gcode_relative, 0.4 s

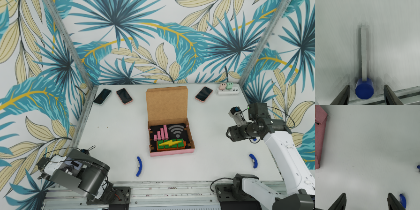R 232 -304 171, 40 11 -91, 25 -97 0, 56. L 95 457 22, 18 -5 -98, -27 -96 0, 48. Camera -128 65 859, 62 0 -78, -2 -100 -2

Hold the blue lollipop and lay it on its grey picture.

T2 G91 G1 X0.1 Y0.1 Z0.4 A0.0 B0.0 C0.0 S48.9
